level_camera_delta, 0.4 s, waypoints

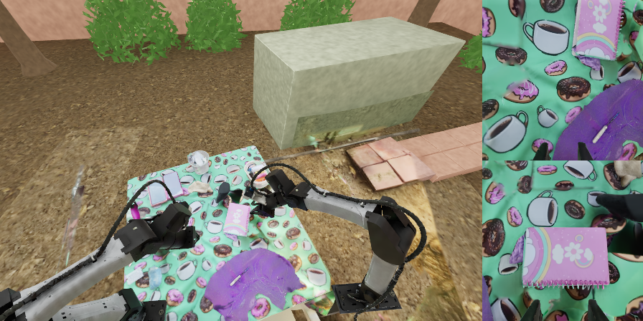R 32 740 394, -69 72 10, 15 0 99, 37. L -182 702 260, 31 89 32, 95 -32 -4, 23. Camera 875, -2 75 66, 100 2 0

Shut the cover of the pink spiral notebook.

done
